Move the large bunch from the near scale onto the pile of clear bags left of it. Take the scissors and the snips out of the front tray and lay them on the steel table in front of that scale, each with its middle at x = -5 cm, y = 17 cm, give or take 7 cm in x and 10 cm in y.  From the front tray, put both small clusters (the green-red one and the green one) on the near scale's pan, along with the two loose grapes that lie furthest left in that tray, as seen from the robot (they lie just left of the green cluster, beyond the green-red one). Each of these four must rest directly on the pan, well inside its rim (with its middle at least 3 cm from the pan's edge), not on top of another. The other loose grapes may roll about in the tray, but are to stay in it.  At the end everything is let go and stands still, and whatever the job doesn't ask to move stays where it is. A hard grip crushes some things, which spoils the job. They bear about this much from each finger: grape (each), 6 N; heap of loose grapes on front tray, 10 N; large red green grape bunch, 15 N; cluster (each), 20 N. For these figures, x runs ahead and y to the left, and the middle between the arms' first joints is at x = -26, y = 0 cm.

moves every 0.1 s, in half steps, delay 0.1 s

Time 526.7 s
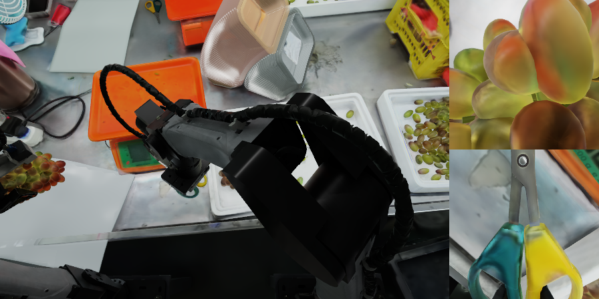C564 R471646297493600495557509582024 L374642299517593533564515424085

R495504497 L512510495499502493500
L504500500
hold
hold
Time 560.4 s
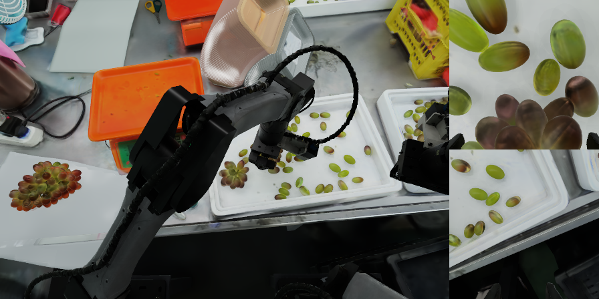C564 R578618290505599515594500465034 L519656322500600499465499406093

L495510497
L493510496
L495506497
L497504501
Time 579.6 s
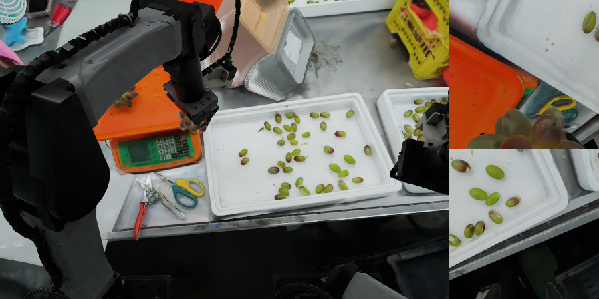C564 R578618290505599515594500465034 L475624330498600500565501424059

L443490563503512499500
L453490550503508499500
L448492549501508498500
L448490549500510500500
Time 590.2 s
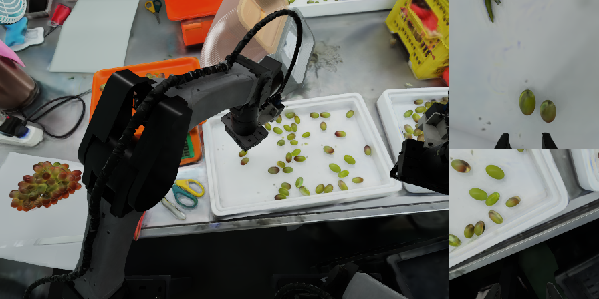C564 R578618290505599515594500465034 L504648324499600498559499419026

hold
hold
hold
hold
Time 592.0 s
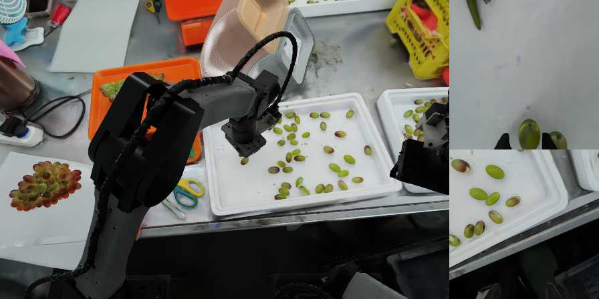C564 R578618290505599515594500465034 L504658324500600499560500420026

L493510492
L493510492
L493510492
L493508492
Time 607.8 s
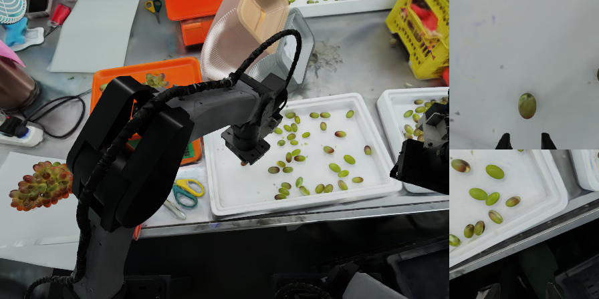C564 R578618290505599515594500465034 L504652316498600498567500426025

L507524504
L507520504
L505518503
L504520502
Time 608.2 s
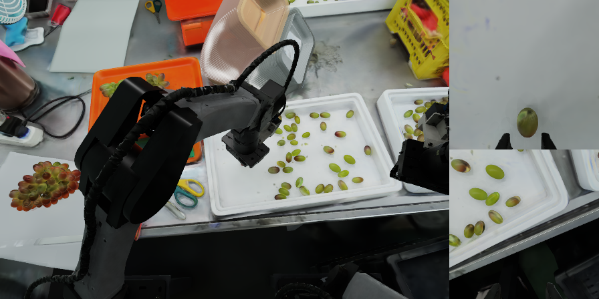C564 R578618290505599515594500465034 L504656316498600499568500426025

L503522499
L502516501
L502510501
L504504502
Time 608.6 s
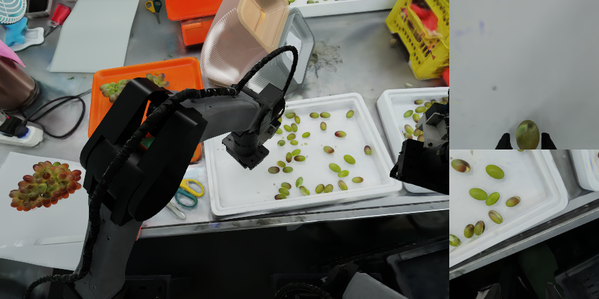C564 R578618290505599515594500465034 L504659316498600499568500426025

hold
hold
hold
L501502498500500500489
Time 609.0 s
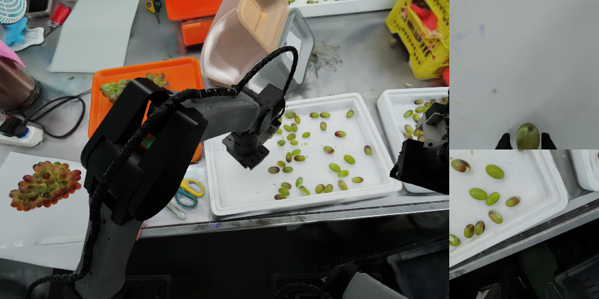C564 R578618290505599515594500465034 L504659316499600499568500426025

L501502498500500500489
L501500498500500500494
hold
hold
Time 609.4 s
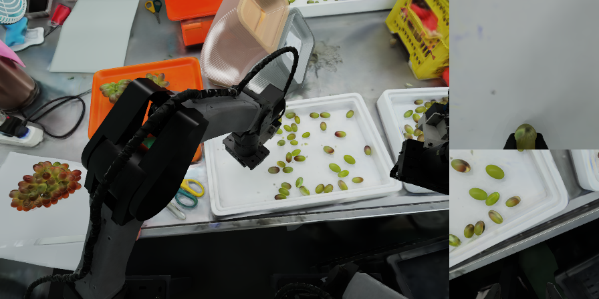C564 R578618290505599515594500465034 L504659316499600499568500426015

hold
L497482501
L497466501
L495432504
L495400509
L493358521
L489326528507502495500
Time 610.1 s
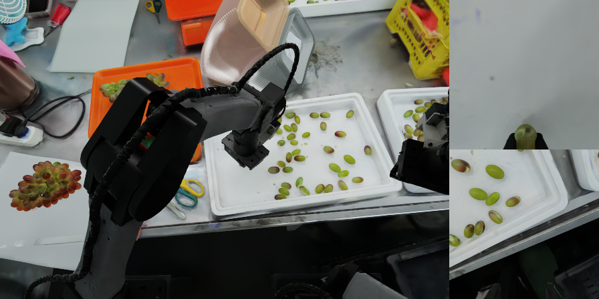C564 R578618290505599515594500465034 L504653315496600497568500426015

L490358519507502495500
L467366523
L448374524499504502500
L440394536
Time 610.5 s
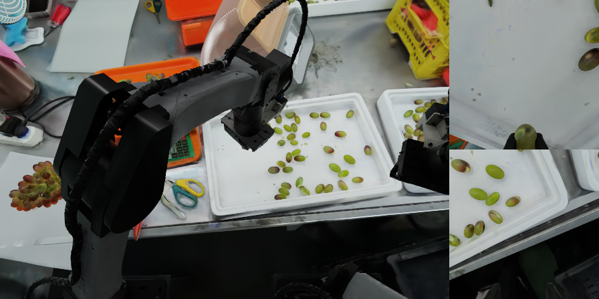C564 R578618290505599515594500465034 L503635319499600499568500426015

L441412538501506498500
L444442524500508500500
L454452518500510500500
L470452518503510499500
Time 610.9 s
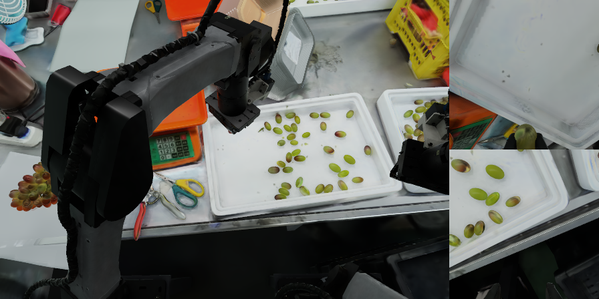C564 R578618290505599515594500465034 L495629324497600497567500426015

L477454522505508496500
L478464520505506496500
L476472519504504497500
L476472519504504497500
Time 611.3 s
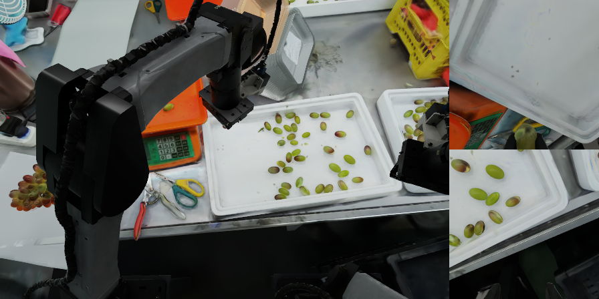C564 R578618290505599515594500465034 L493627327498600498566500425015

L478472520504504497500
L480474521504504497500
L484476517
L489480512
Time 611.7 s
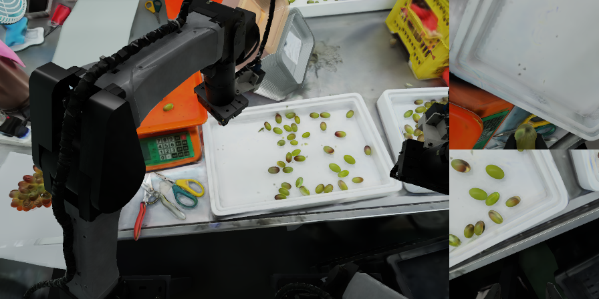C564 R578618290505599515594500465034 L491625329498600499565500424015

L491482509
L493482508
L493482508
L493484508
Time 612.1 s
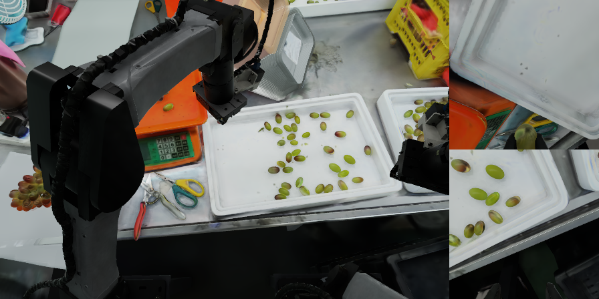C564 R578618290505599515594500465034 L491624329499600499564500424015

L494490503
L497494501
L500494500
L502494501
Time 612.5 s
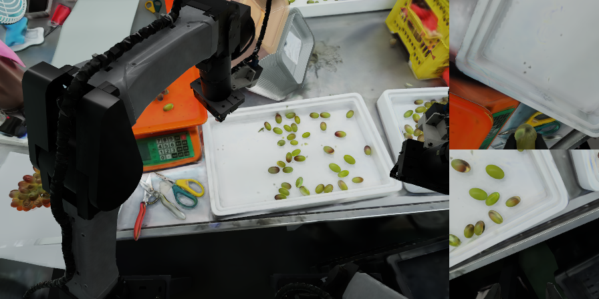C564 R578618290505599515594500465034 L490624330499600499564500423015

L502494501
L502496501
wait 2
L490498510
L478498520503502499500
L459500537503504499500
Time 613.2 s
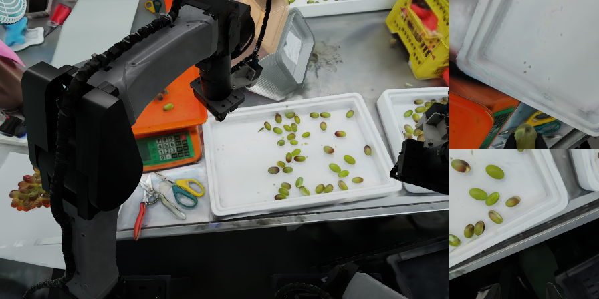C564 R578618290505599515594500465034 L489623330499600499564500423015

L444502549500506500500
L436506559500508500500
L432518559496510503500
L440528545494510503500
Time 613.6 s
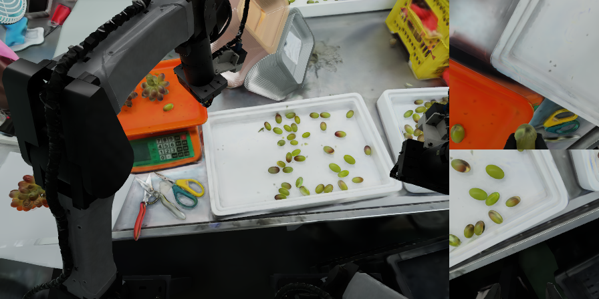C564 R578618290505599515594500465034 L479620340501600503564502423015

L441532541491512504500
L444532540492512502500
L449530540495512502500
L458542527492510502500
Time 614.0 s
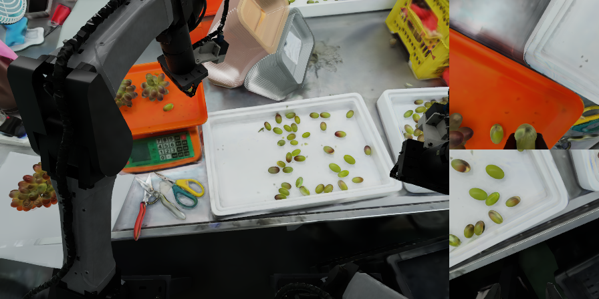C564 R578618290505599515594500465034 L469622349500600503561502421015

L471548516492508502500
L483550511492508502500
L488548509495506502500
L491542509
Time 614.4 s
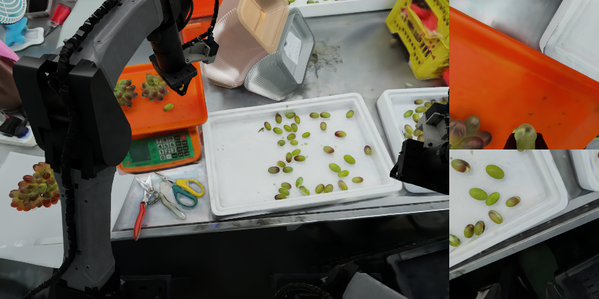C564 R578618290505599515594500465034 L465626351499600500559501419015

L493540510
L494544503
L495550502495502502500
L494552499493500501500
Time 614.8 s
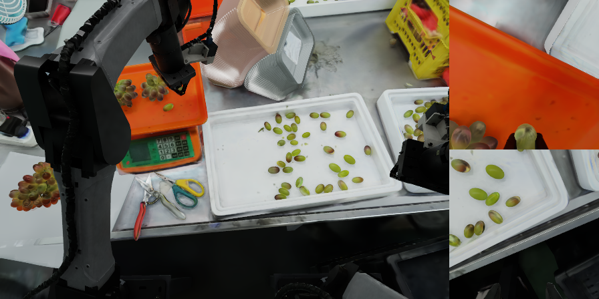C564 R578618290505599515594500465034 L465628352500600502558501419015

L495550502
L495546502
L496542498495500502500
L499538497493500501500
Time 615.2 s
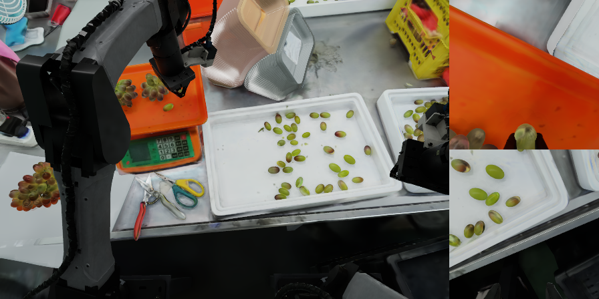C564 R578618290505599515594500465034 L464630353500600502558502419015

L498534495493500501500
L499532497495500502500
L499530497
L497528496
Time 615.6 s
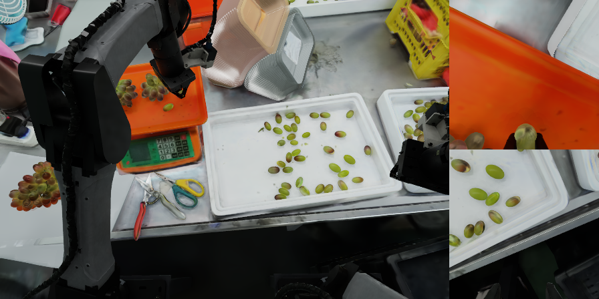C564 R578618290505599515594500465034 L464632353500600501558501419015

L498522495
L499510497
hold
L499496502
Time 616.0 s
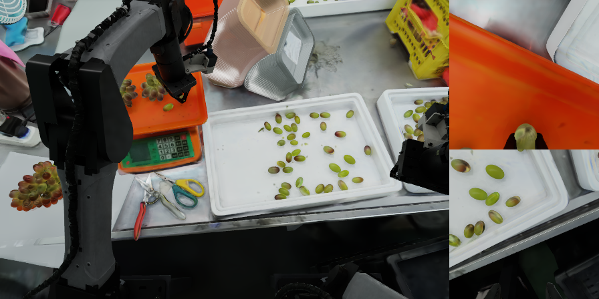C564 R578618290505599515594500465034 L464635352499600499558500419015

hold
hold
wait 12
L502498501500502500511
L502498501500502500511
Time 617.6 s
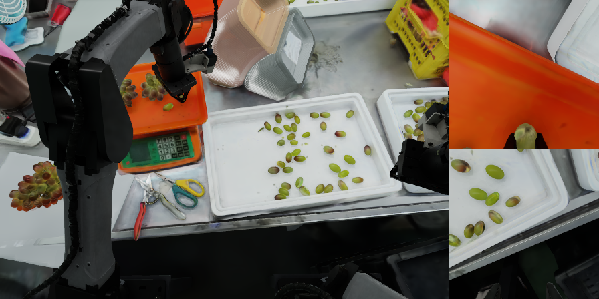C564 R578618290505599515594500465034 L464635352499600499558500419017

L501498503501500498506
hold
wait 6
L503480499
L502462496
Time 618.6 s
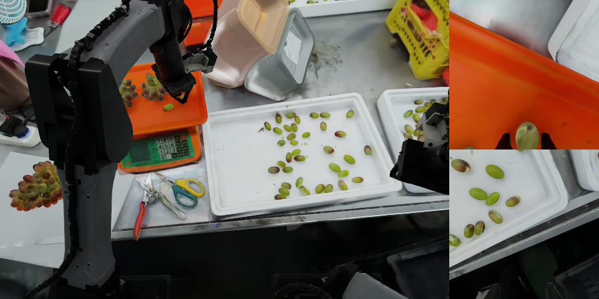C564 R578618290505599515594500465034 L464634353499600500558500418025

L500430491
L498414478496498500500
L479404450501486494500
L464406424506476489500
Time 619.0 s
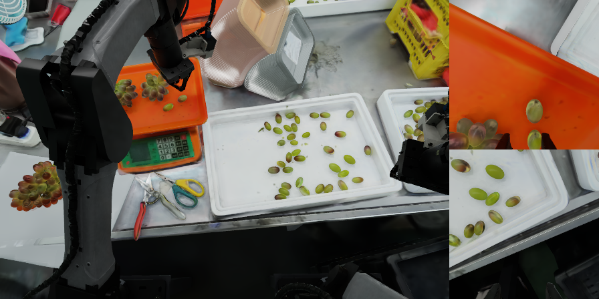C564 R578618290505599515594500465034 L464623355501600505558504419025

L447408401510466485500
L446390419527460480500
L450390432537458477500
L454402434537456477500
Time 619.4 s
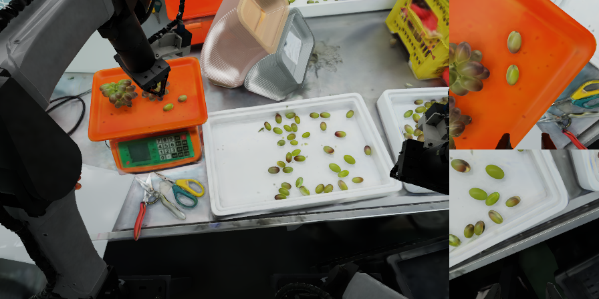C564 R578618290505599515594500465034 L454606337506599511572503430025

L455414432533456477500
L456416435531456476500
L455416432531456476500
L454416430531458476500
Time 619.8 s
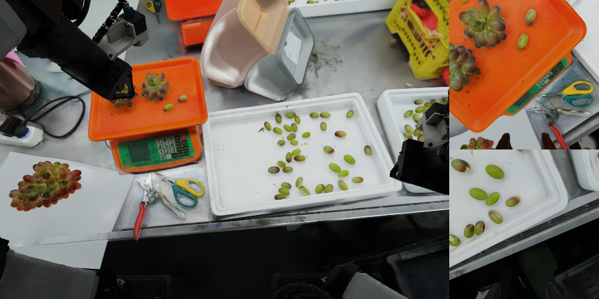C564 R578618290505599515594500465034 L444592325512595530586506449025

L457420429528460477500
L461426433527462476500
L470444445520470479500
L480462453512476482500
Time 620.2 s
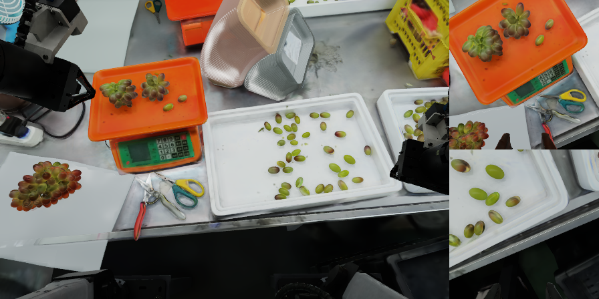C564 R578618290505599515594500465034 L437579315512588547594505466025

L495486472505486487500
L502502483499494490500
L507510492497498494500
L506510494498498495500
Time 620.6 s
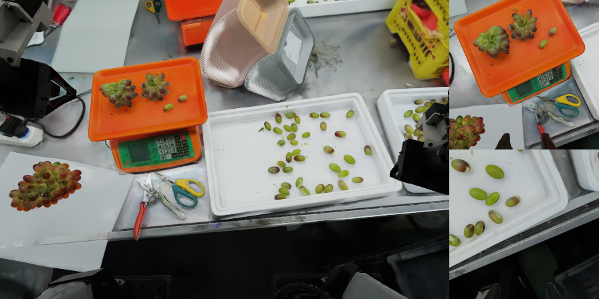C564 R578618290505599515594500465034 L434575311513585552596502473025

L505510496
L505510496
L504504497
L502496501
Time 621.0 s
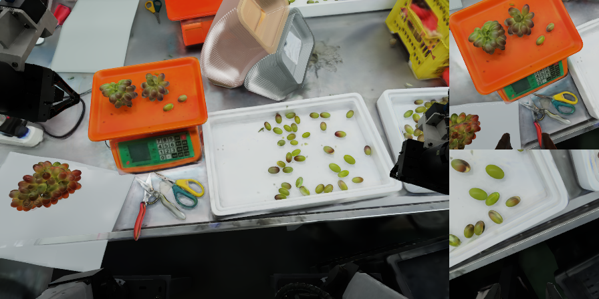C564 R578618290505599515594500465034 L435577311514586550596499474025

L501494503
L500496504
L498498504
hold
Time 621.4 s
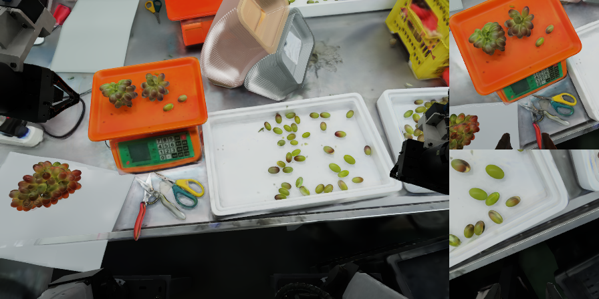C564 R578618290505599515594500465034 L435576311514585551597499474025

hold
hold
hold
hold
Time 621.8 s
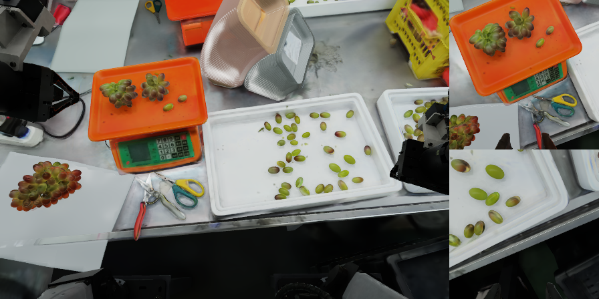C564 R578618290505599515594500465034 L435576311514584552597499474025

hold
hold
hold
hold
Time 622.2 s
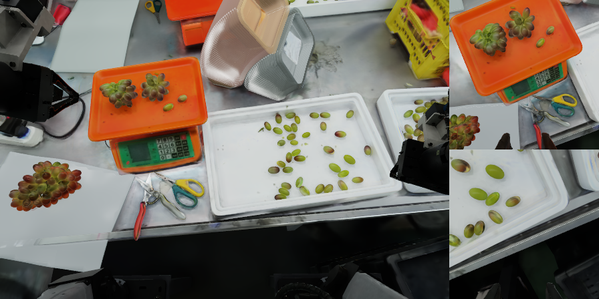C564 R578618290505599515594500465034 L435576311514584552597499475025

hold
hold
hold
hold
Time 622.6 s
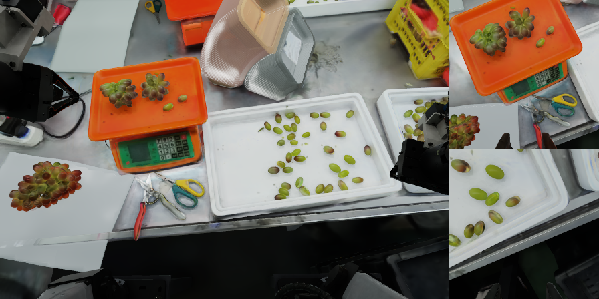C564 R578618290505599515594500465034 L435576311514584552597499475025

done
